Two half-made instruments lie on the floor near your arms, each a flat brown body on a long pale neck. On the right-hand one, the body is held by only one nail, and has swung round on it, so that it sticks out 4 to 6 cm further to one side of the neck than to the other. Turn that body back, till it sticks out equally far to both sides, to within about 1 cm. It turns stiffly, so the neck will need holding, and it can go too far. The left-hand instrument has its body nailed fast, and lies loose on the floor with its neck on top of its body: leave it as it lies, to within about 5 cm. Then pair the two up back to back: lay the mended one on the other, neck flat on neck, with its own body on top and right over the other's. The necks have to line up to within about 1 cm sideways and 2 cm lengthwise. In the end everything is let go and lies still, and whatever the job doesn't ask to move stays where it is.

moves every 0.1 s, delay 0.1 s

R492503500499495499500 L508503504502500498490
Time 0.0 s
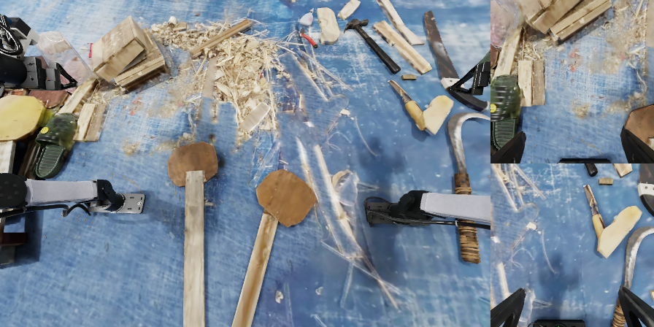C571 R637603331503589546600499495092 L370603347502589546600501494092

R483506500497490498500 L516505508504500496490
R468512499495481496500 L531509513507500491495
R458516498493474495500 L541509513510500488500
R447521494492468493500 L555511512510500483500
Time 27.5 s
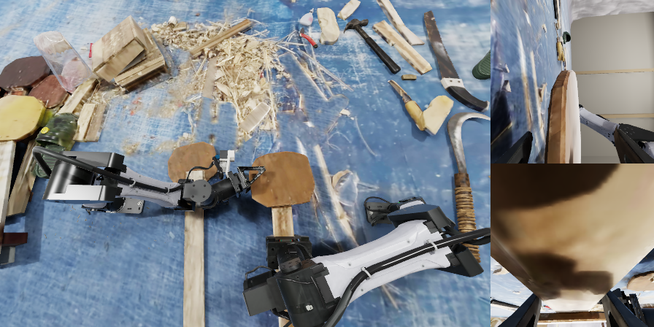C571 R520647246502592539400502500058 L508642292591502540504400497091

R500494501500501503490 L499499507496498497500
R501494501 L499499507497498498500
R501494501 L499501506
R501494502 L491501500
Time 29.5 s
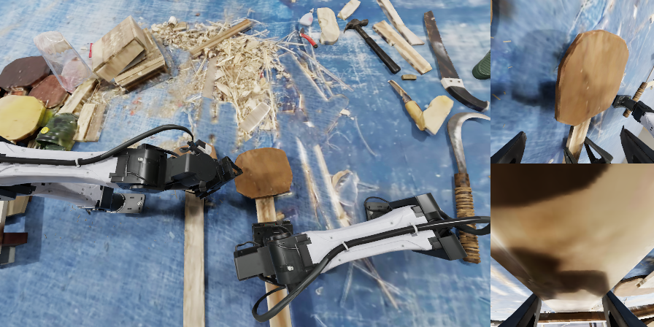C571 R509656256491593536401494490058 L483640286551585513579448531091

R476522517500486493490 L508495492483508524500
R472517516500486495490 L510497491483509523500
R470515515499486496490 L511501491483509523500
R474515512499487496490 L518514487485509521500
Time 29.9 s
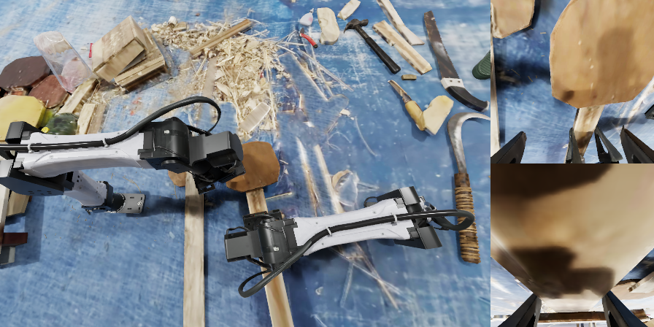C571 R502658263489593536402496480058 L483639286521598494592482535091

R480517509499488495490 L525526484487509518500
R487518503498491495490 L527532482491507511500
R491518498498493496490 L524533482494505504500
R494517496498495496490 L516523484497504501500
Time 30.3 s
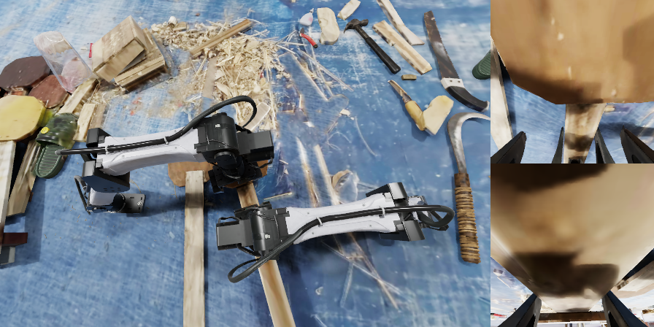C571 R498658266488593535403497474058 L489647283505599484595500532091

R495517496498496496490 L512514486498503500500
R495517496498497496490 L509510487499503500500
R495517496498497497490 L507509489499503500500
R496515497499498497490 L505507490
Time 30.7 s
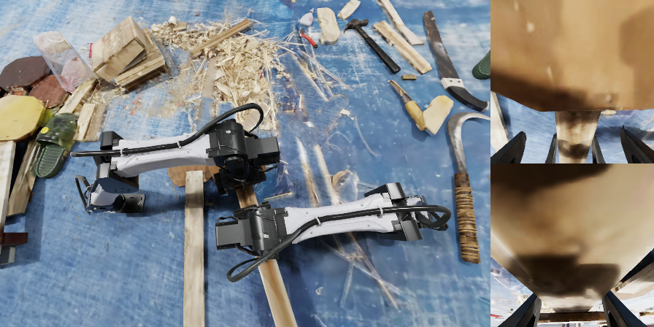C571 R498660266488593534404498472058 L492651282505598482595501531091

R499510498 L504506491
R498504499 L503506491
L503506491
R498498500 L503505493
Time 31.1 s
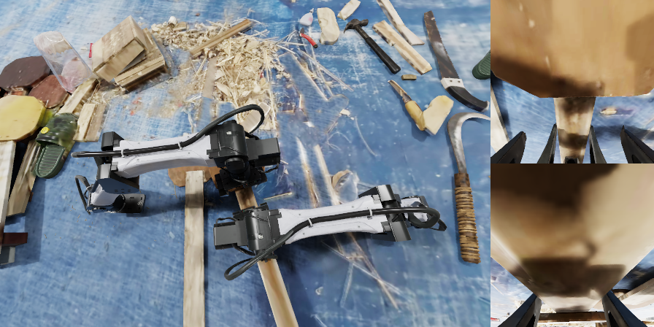C571 R498663265490594533404501471058 L492651281505598482595501531091

R499498500 L502504496
hold
hold
hold
